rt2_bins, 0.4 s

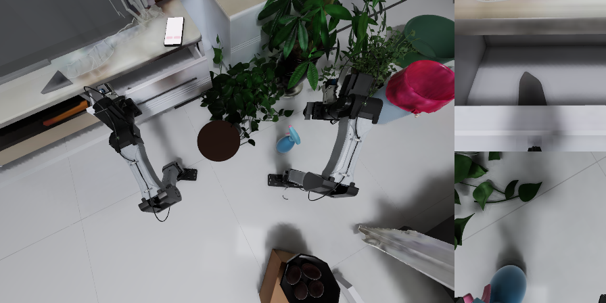R 277 -351 295, 45 0 -89, 1 -100 0, 92. L 260 471 344, 79 49 -37, 53 -85 0, 0. Camera -76 -12 882, 26 6 -97, 7 -100 -4

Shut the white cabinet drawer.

0 121 137 121 131 114 147 0 165 150 129 130 124 128 254
